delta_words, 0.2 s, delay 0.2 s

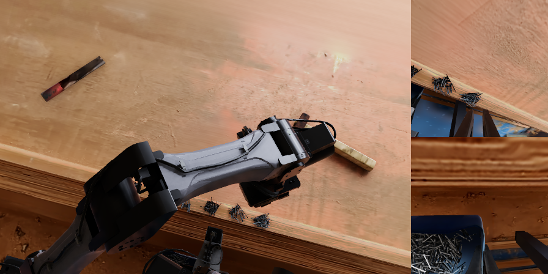R 73 922 89, 14 95 29, 97 -7 -23, 3. L 184 799 237, 12 99 -4, 92 -10 37, 12. Camera 872, 7 91 41, 100 -8 0

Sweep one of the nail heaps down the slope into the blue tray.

R right 7 away 1 tipaway 0 close 2 L left 2 near 1 tipaway 0 close 1
